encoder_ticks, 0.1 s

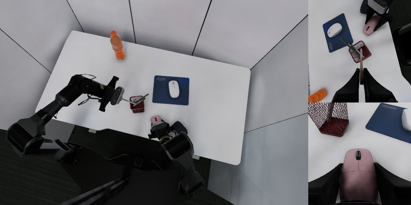R joints 47 120 -18 13 -58 -1, 256 -93 21, 65 44 -62, 57 -82 2, 55. L joints -23 85 -70 -22 60 89, 292 105 240, 16 -44 -88, -95 17 -25, 5. Camera 51 -123 1105, 28 7 -96, 24 -97 0
2582,3410,1847,2195,1393,2031,55,1783,3018,1248,1793,2727,3061,5

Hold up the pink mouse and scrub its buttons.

2580,3413,1848,2189,1387,2038,15,1780,3018,1252,1799,2719,3066,0
